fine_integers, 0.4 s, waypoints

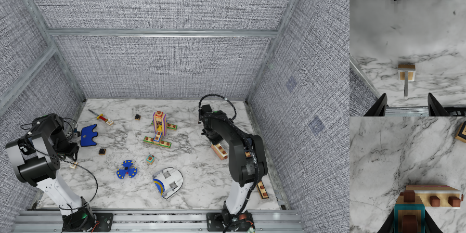R 367 -282 83, 19 -32 -93, -86 -50 0, 31. L 267 459 66, -20 3 -98, -14 -99 0, 56. Camera -128 -60 869, 64 -1 -77, 0 -100 1
36725,-28180,8327,25237,-14483,4924,3083,26686,45933,6612,-31018,2142,3159,5564

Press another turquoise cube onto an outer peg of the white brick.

36007,-29037,8852,24785,-14515,5380,0,26698,45939,6603,-31017,2141,3152,5588
